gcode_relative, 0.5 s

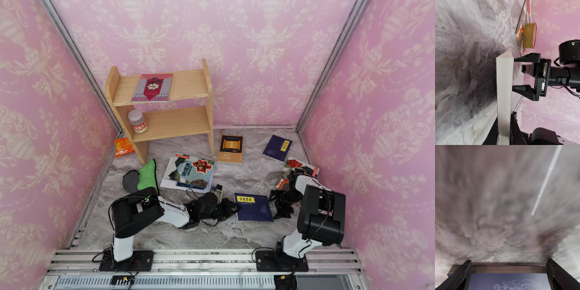R 210 -312 14, -4 36 -93, -100 -9 1, 77. L 193 -147 64, 23 -90 -38, 7 -37 93, 11. Camera -123 -57 885, 64 0 -77, 0 -100 0

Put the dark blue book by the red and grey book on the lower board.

T1 G91 G1 X-0.3 Y-6.2 Z11.9 A-0.6 B0.3 C0.3 S77.4
T2 G91 G1 X0.6 Y5.6 Z3.5 A0.6 B0.6 C1.7 S0.0
